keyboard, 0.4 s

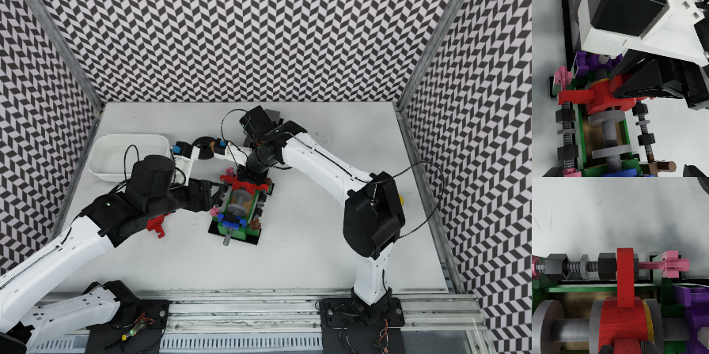R -58 732 452, -47 87 13, 25 0 97, 14. L -131 656 374, 56 58 59, 83 -40 -40, 68. Camera 880, 1 85 52, 100 -1 0

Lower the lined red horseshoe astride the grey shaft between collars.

R> d1 f7 x14
